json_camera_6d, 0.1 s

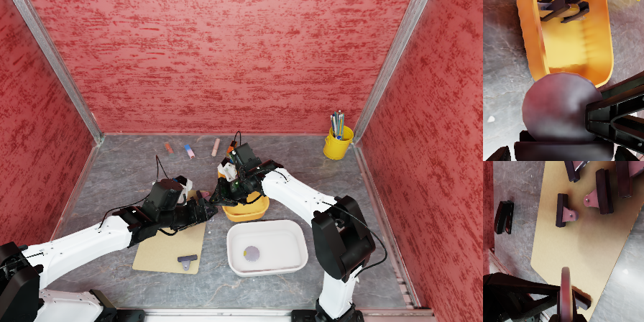R -84 123 838, -71 43 56, 70 30 65, 7. L -110 160 829, 61 9 79, 75 -38 -54, 70. Camera 888, 0 -63 -77
{"right": {"position": [-0.084, 0.123, 0.838], "rotation": [-0.113, -0.853, 0.510, 0.698, 0.298, 0.652], "gripper": 0.007}, "left": {"position": [-0.110, 0.160, 0.829], "rotation": [-0.253, -0.919, 0.304, 0.752, -0.384, -0.536], "gripper": 0.070}}

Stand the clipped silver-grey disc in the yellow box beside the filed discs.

{"right": {"position": [-0.086, 0.119, 0.836], "rotation": [-0.111, -0.862, 0.494, 0.684, 0.294, 0.668], "gripper": 0.000}, "left": {"position": [-0.116, 0.159, 0.821], "rotation": [-0.248, -0.919, 0.305, 0.759, -0.380, -0.528], "gripper": 0.070}}
